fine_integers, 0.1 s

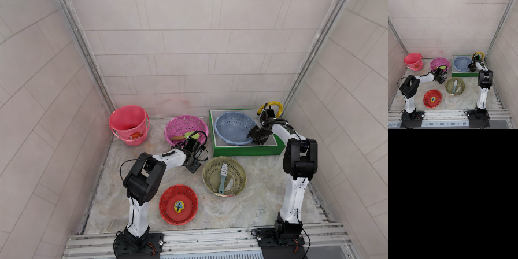R 496 -287 70, 32 29 -90, 65 63 43, 38. L 371 67 22, 35 -18 -92, 72 68 14, 64. Camera -126 82 909, 65 -3 -76, -4 -100 1
49578,-28653,6993,11372,26643,6015,3781,37089,6726,2212,11154,25056,-320,6400

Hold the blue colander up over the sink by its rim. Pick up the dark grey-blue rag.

49412,-28738,6685,11416,26708,5979,2257,37335,6574,2524,11124,24968,-272,5205
